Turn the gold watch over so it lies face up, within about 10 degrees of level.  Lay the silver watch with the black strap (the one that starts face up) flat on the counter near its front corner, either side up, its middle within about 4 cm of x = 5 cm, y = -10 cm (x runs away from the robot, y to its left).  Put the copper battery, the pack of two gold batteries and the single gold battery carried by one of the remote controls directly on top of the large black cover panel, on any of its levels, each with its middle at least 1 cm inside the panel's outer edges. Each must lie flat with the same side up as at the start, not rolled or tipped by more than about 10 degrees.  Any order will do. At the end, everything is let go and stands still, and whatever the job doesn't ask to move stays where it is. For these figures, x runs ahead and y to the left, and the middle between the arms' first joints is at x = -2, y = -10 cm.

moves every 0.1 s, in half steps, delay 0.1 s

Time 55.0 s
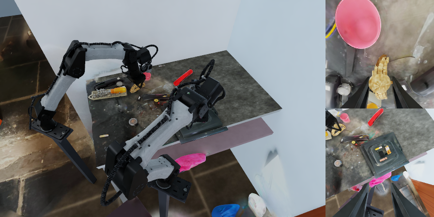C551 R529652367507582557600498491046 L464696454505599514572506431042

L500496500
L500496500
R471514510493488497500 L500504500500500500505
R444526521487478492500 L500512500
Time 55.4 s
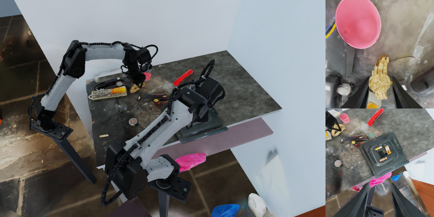C551 R528652367506582557600498492046 L465696454505599514572506431042

R404546535478462487505 L500512500
R387564539471458484505 L500510500
R380572547469456480506 L502504500500500500517
R385570556472458478500 L502504500500500500517
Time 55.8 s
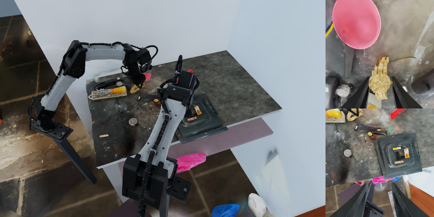C551 R506659373494590544596494526052 L465697454505599514572506431048

R388572561475458480505 L500504500500500500511
R384566564479456483500 L500504500
R377556569484452488505 L498482498
R368542579489446496500 L498458498
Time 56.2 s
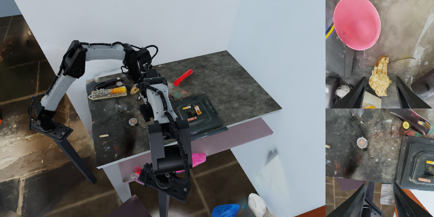C551 R485674379492598519583496555058 L465697455506599514572506431059

R374548578494450501500 L495412497
R383558568495450505500 L495372497
R420560547499464506500 L461354482500504498500
R447554534503476508500 L420360464498510498500
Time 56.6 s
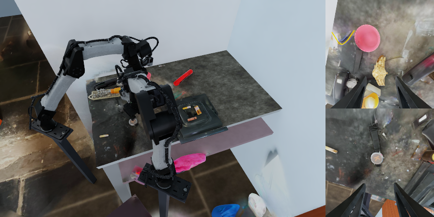C551 R468685388492599509569499572060 L468680457512597519572504431059

R469528523505486509500 L364402442497518496500
R480516513505490507500 L342416435502524484500
R484514502501490506500 L338432444508528471500
R487514496499492504500 L363434462514530457500
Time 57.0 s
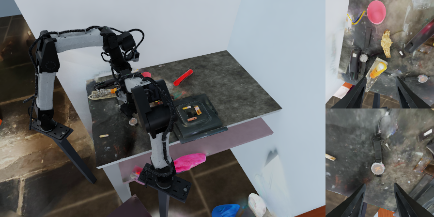C551 R466686392489599513567498574060 L441669444511598515565504424059

R489514494496492503500 L379442466517534453500
R491516493496492503500 L383448459519536455500
R493514493496494503500 L380450454520538457500
R497510494 L377448448520540459500
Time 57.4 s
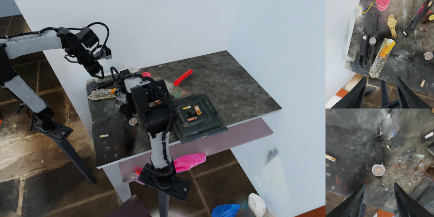C551 R465688391488599512565499576060 L415661437531592522557500418059

R497504496 L378450444520542461500
L377456434519546465500
L398472426512546472500
L426480422506546475500
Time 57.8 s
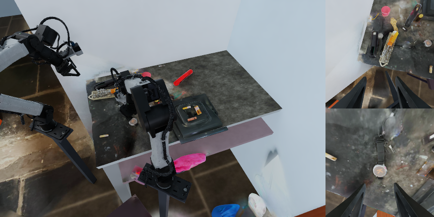C551 R464688391487599511565500576060 L389653434546582533552505415059

L477490431499544478500
L512492446497538478500
L529488461497530480500
L526488474495518483500
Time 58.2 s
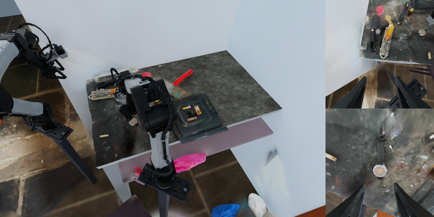C551 R464688391487599511565500576060 L383652428553580528539506408059

L523490478494510485500
L520490483494506485500
L516490487494504487500
L511492492495502491500
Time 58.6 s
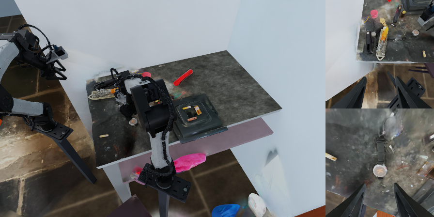C551 R464688391487599511565500576060 L385652426558578524535503406059

L505494495497500494500
L502494500
L500496502
L498496502
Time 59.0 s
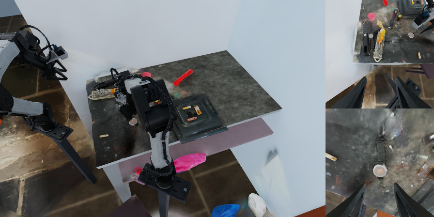C551 R464688391487599511565500576060 L386652425560577522534500406059

L498496502
L498496502
L498496502
L498498502
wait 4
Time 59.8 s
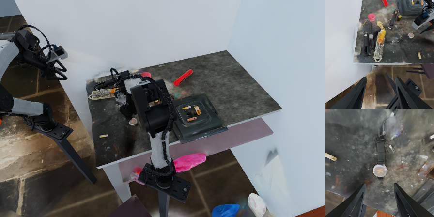C551 R464688391487599511565500576060 L386651425560577522534500406059

hold
R499526504
R495550509500504500500
R494568511
R489570518
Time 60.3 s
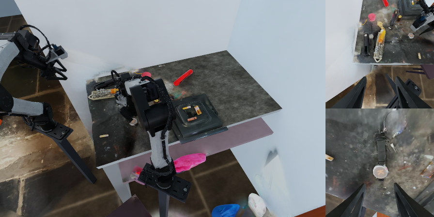C551 R465695390488599508565501576060 L386651425560577522535500406059

R489548522507504503500
R487532524509504505500
R491514520509504503500
R493506517507504503500
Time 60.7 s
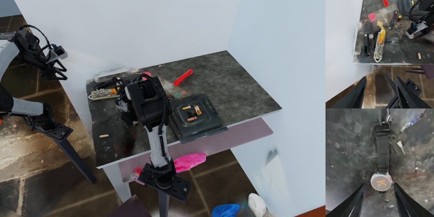C551 R464702391488599509565501576060 L386651425560577522535500406059

R494502513504504501496
R497502509
R499502508
R499502508
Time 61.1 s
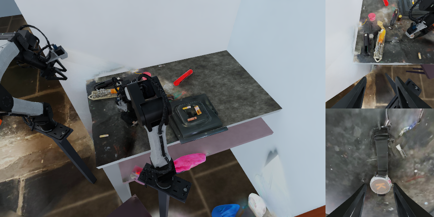C551 R463702391487599510565500576056 L386651425560577522535500406059

R499502506
R501500506
R501500504502502500495
R501498504502500500495
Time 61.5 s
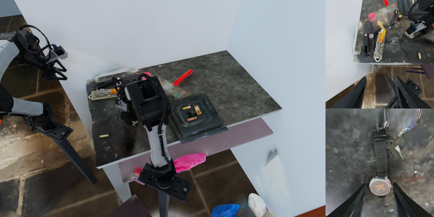C551 R463702392487599511566500575054 L386651425560577522535500406059

R500500502502500500490
R502500502502500500490
R502500500500500500490
R502500500500500500490
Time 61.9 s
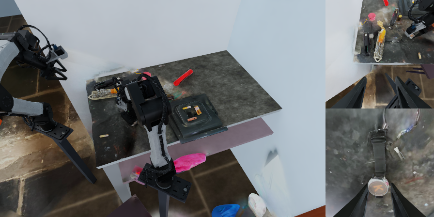C551 R463702392487598511566500575045 L386651425560577522535500406059

R502500500500500500495
R502500500500500498495
R499478492500500500495
R496456484500500500505
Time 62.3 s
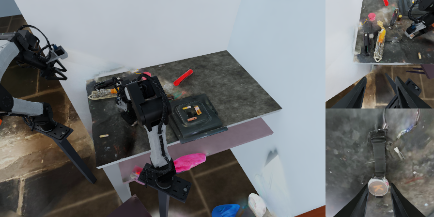C551 R463702392487598511566500575044 L386651425560577522535500406059

R488414472500498500500
R482372460500496500500
R470362450502470500500
R464376439502448498500
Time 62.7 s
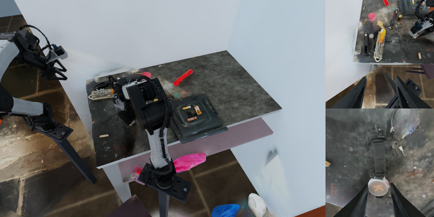C551 R459691389486598512563500578044 L386651425560577522535500406059

R471422426497428494500
R476454419493418491500
R479470428495414495500
R472470435498412500500
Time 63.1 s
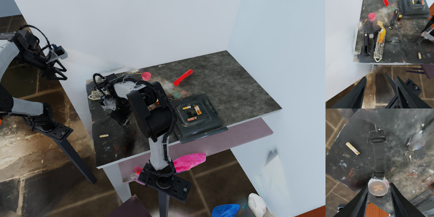C551 R454685380487599506533499594044 L386651425560577522535500406059

R467476442499414506500
R467484442497418509500
R472508446497426509500
R476530447495434509500
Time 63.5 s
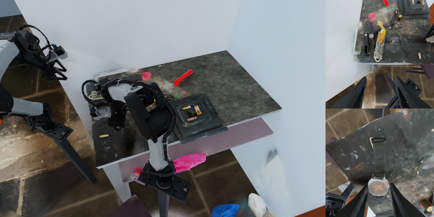C551 R449685373486599501495498600044 L386651425560577522535500406059

R484552460495452507500
R483558478497468509500
R481560493500482510500
R479558497500488510500
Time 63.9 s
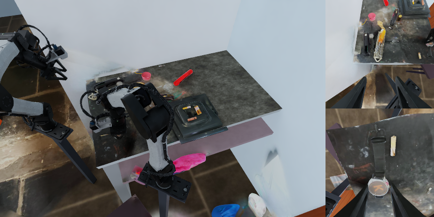C551 R450696368488599496478501598044 L386651425560577522535500406059

R480534499500490512500
R478512499500492512500
R480498499500492510500
R483494496497494509500
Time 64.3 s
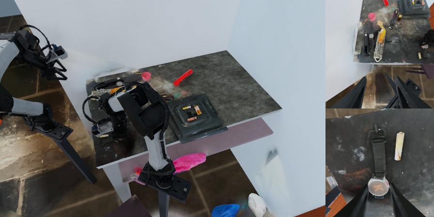C551 R449700369486599498477499597044 L386651425560577522535500406059

R487496492495492507500
R488496490495494507500
R491496491495494505500
R493496493497496505500
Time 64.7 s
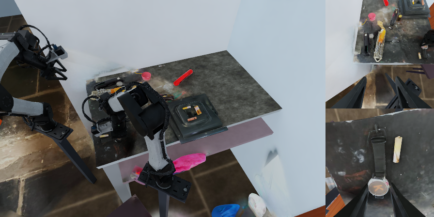C551 R448700368484599496475500597044 L386651425560577522535500406059

R495496497
R496496499
hold
hold
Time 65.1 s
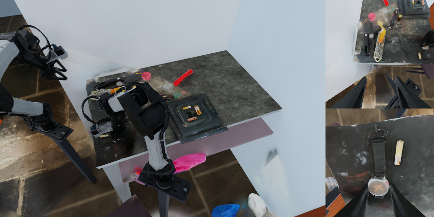C551 R447700368483598495474500597044 L386651425560577522535500406059

R499498504
R499498504
R499498504
R501498504
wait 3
R501506504
R501514504
R500514502
R502512500
R506512497499500496519
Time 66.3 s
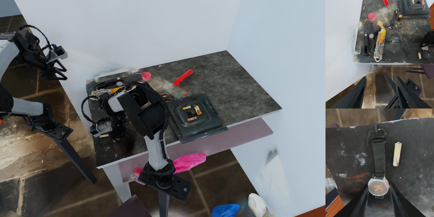C551 R446700368482598496474499597044 L386651425560577522535500406059

R507512495499500496519
R507512495497500496512
R507512495
R509512495
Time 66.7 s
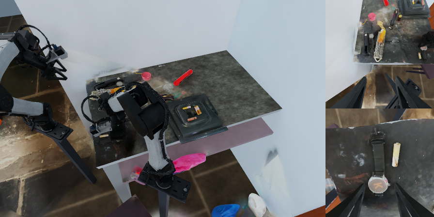C551 R446701369482598496474499597062 L386651425560577522535500406059

R507508495
R507488495
R507470495
R506438497
R504406497
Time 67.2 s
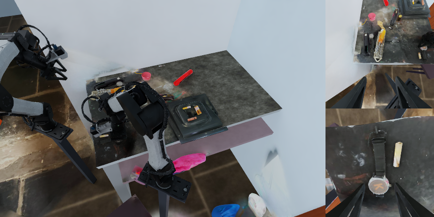C551 R447701368483598495474501597062 L386651425560577522535500406059

R502372500
R506356497
R514376488
R521400481497502494500
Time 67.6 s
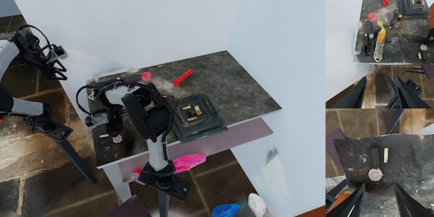C551 R444683371480598499474496596062 L386651425560577522535500406059

R525438476495500493500
R523458478495500493500
R518468483
R513468490
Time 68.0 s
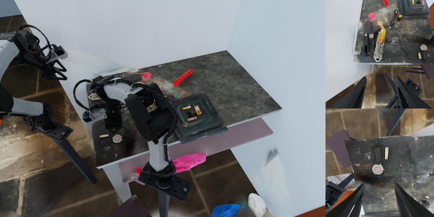C551 R446679369483598495474500597062 L386651425560577522535500406059

R509468495
R507468495
R506472497
R506482497
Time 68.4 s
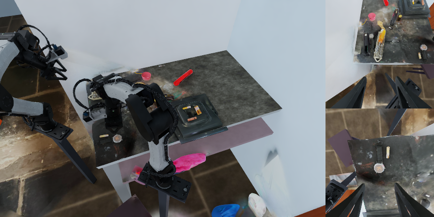C551 R446676369483598495474500597062 L386651425560577522535500406059

R504492497
hold
hold
hold
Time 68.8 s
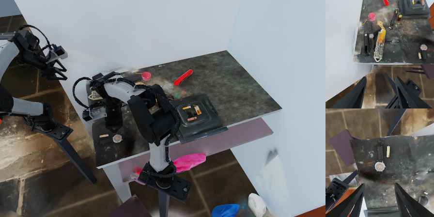C551 R447675368483598495474500597062 L386651425560577522535500406059

hold
hold
hold
hold
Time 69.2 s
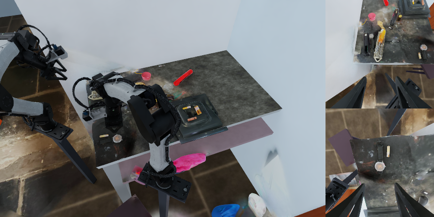C551 R447675368484599496474500596062 L386651425560577522535500406059

hold
hold
hold
hold
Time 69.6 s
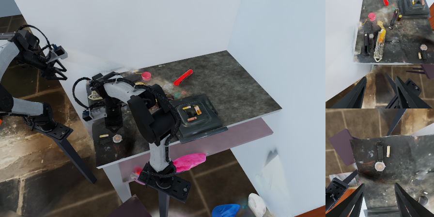C551 R447675368484599496474500596062 L386651425560577522535500406059

hold
hold
hold
hold
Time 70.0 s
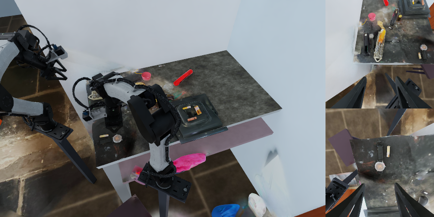C551 R447675368484599496474500596062 L386651425560577522535500406059

done
